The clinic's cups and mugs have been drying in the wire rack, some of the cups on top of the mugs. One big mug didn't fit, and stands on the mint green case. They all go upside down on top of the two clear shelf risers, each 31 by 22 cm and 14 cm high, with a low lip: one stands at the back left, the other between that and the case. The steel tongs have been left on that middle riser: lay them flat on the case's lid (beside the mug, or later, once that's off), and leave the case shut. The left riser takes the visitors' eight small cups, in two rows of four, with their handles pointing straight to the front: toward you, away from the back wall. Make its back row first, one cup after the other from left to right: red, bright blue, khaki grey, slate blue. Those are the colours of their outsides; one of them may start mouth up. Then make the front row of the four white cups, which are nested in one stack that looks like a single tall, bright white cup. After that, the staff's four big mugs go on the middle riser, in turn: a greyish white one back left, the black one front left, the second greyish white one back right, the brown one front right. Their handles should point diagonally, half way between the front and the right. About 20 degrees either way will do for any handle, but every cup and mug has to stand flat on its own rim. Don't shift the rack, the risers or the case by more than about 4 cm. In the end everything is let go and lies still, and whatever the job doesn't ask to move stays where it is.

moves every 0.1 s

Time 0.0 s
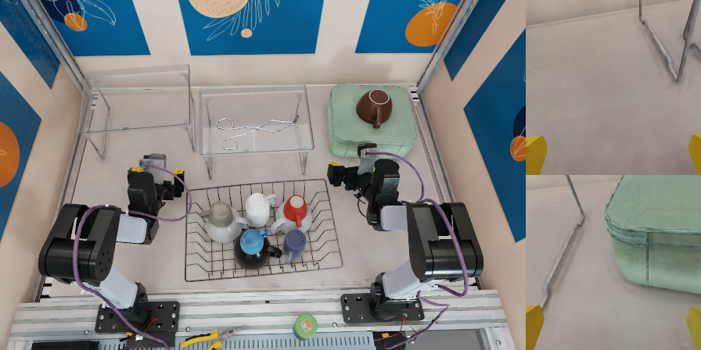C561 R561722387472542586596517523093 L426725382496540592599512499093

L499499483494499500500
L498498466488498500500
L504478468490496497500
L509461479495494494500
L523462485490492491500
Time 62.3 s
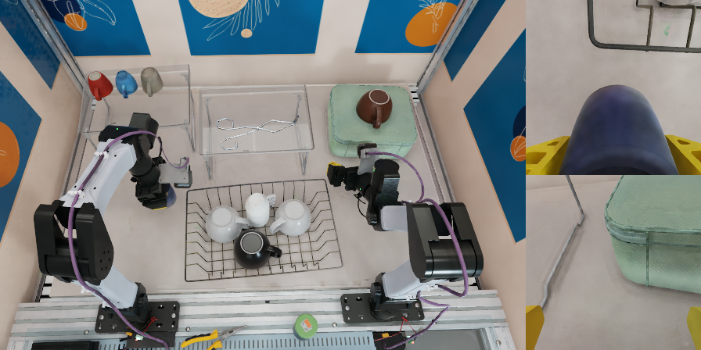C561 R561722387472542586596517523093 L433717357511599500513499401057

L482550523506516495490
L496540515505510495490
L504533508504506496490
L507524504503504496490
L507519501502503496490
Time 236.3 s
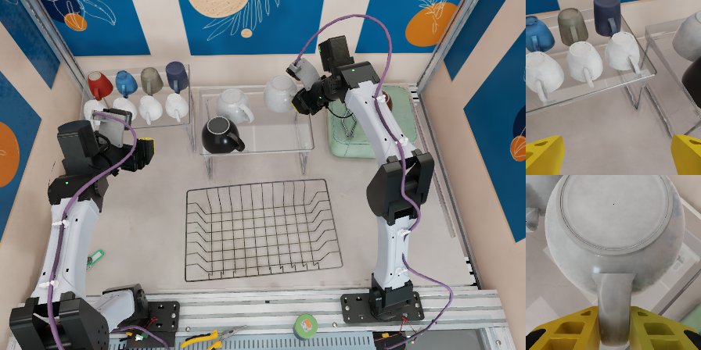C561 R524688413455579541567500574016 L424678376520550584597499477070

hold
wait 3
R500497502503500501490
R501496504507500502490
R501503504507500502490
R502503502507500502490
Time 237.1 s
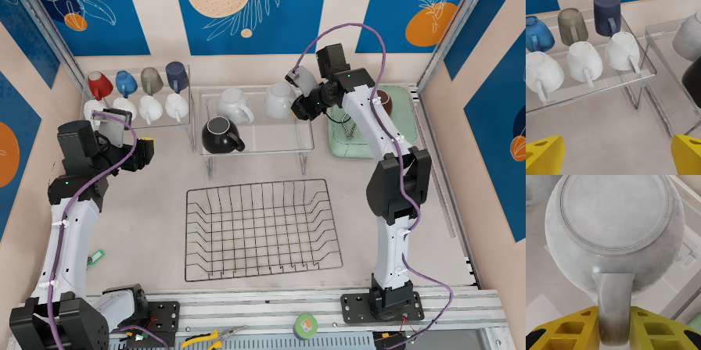C561 R524696413455581539567501575016 L424678376520550584597499477070

R502492501508500503490
R503485500508500503490
R502491497503500501490
R501497495499501500490
R501497494
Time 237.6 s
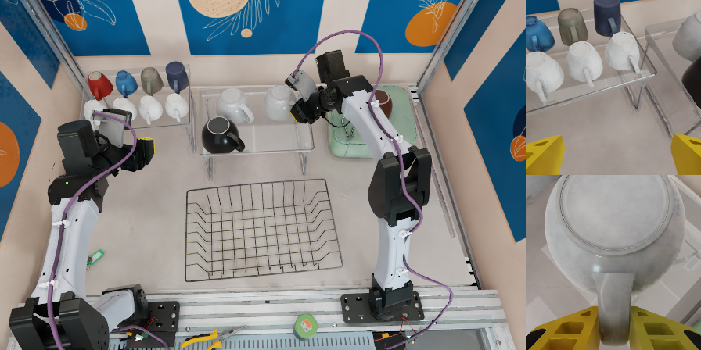C561 R524699414454579541567500575016 L424678376520550584597499477070

R502496495
R502496495
R501496495
R501496495
R502496495
R502496495
R501497495
R501497495
R501497495
R501497495
R501497495
R501497496
R500498498
R500498499
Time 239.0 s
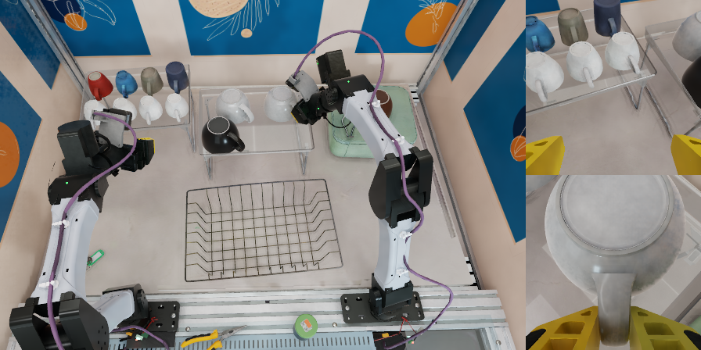C561 R525698412455580540567501574016 L424678376520550584597499477070

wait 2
R499499502
R499499502
R499499502
R499499502
R499499502
R499499502
R499499502
R499499502
R500506501500499500522
R501513499498499499522
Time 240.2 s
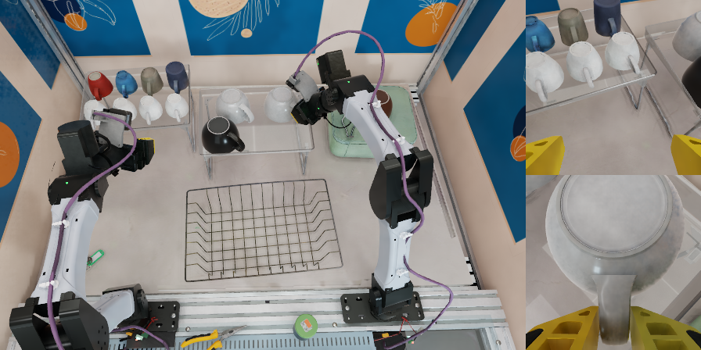C561 R525698412455580540567500574027 L424678376520550584597499477070

R501513498498499499519
R502513495497499499500
R504495491497498499500
R507477488
R509466484498498500500
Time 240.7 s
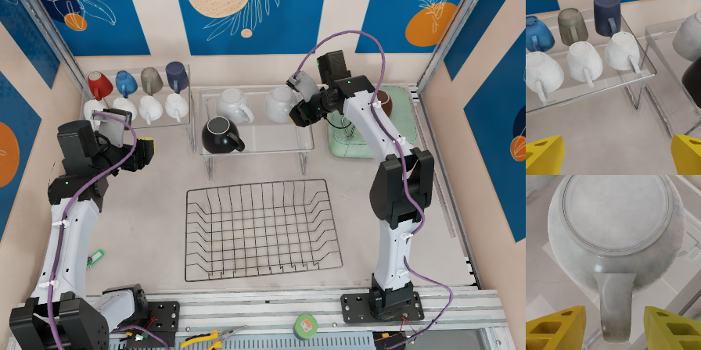C561 R525696412455580540567500574037 L424678376520550584597499477070

R511461482498497501500
R517466481497499500500
R522474482496501499500
R538492492496513498500
R552506501496524498500
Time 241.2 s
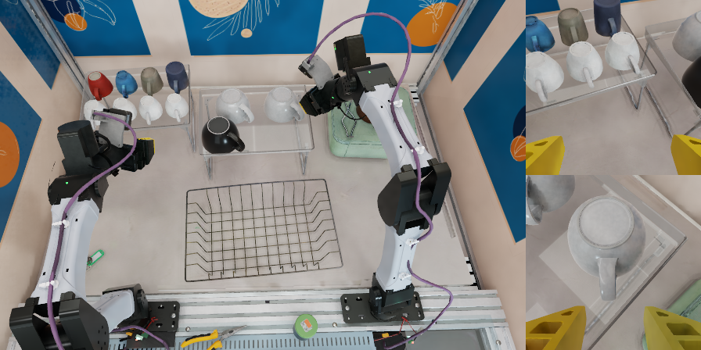C561 R532681409456577547572499570037 L424678376520550584597499477070

R570517502496535498506
R582522504496542498506
R589523500498546499510
R590520496500547499508
R586520489501545499510
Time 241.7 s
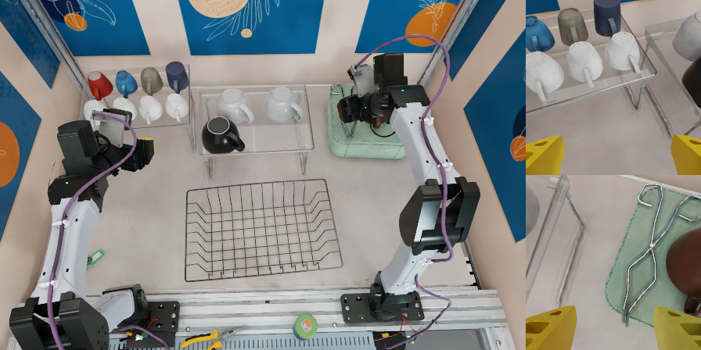C561 R562687406483579559596501527051 L424678376520550584597499477070

R581520486502542499506
R563521489502533499500
R547521493501524499500
R526524503498513499500
R514528510496505499500
